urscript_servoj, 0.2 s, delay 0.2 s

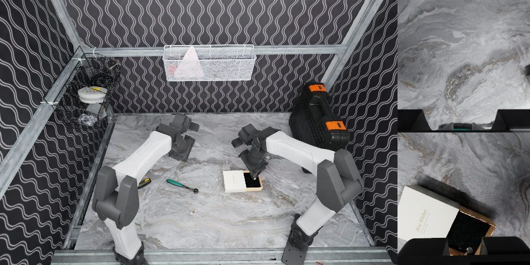R joints -27 94 68 -58 1 3, 244 -193 78, 11 4 -99, 36 -93 0, 8. L joints 21 103 87 -50 0 0, 334 104 123, 35 -22 -91, -51 -86 1, 27. Camera -143 86 874, 64 -7 -77, -12 -99 -1
servoj([-0.4771, 1.6408, 1.1881, -1.0051, 0.0132, 0.0553]) # right
rq_move(228) # right
servoj([0.3747, 1.7894, 1.5160, -0.8741, 0.0055, -0.0013]) # left
rq_move(160) # left

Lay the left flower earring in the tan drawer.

servoj([-0.5402, 1.7307, 1.1650, -0.9058, 0.0017, 0.0278]) # right
rq_move(255) # right
rq_move(157) # left
